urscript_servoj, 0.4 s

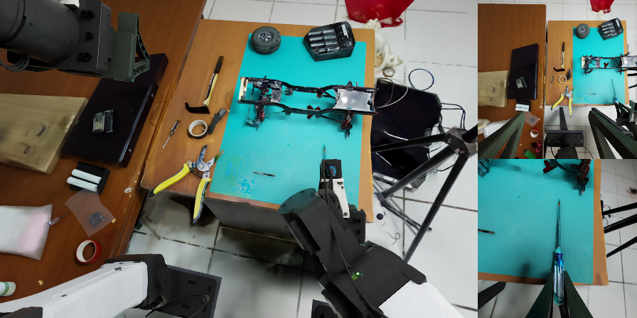R joints 46 60 17 -20 28 29, 204 -89 23, 62 -3 -78, 13 -98 14, 14. L joints 13 77 98 -85 5 11, 271 238 301, 46 2 -89, 2 -100 -1, 92. Camera 62 -2 559, 36 17 -92, 21 -97 -10
servoj([0.8114, 1.0523, 0.3047, -0.3427, 0.4912, 0.5121]) # right
rq_move(217) # right
servoj([0.2316, 1.3388, 1.7162, -1.4772, 0.0917, 0.1911]) # left
rq_move(0) # left

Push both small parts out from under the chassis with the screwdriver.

servoj([0.7722, 1.1250, 0.3297, -0.1837, 0.4767, 0.5734]) # right
rq_move(255) # right
